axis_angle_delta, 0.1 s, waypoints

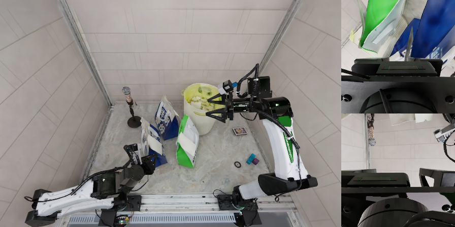R 274 -115 473, 23 92 -32, -97 24 1, 77. L 159 135 246, 80 -48 -37, 17 77 -62, 31. Camera -131 56 899, 65 -1 -76, -1 -100 1

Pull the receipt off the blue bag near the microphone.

right position: -0.7 0.1 0.3; rotation: 0.47 0.75 0.47 0.4; gripper: 7.5
left position: 0.2 0.1 -0.1; rotation: -0.68 -0.19 0.71 0.7; gripper: 3.0
